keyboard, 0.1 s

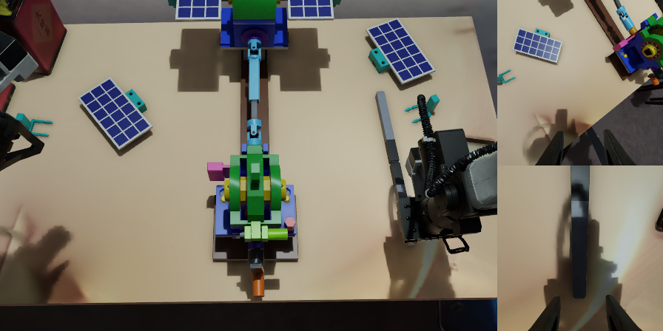R 281 804 252, 3 99 15, 99 -4 9, 43. L -290 548 286, 37 88 29, 81 -16 -56, 39. Camera 856, -1 91 41, 100 1 0

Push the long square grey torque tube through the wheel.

R> f4
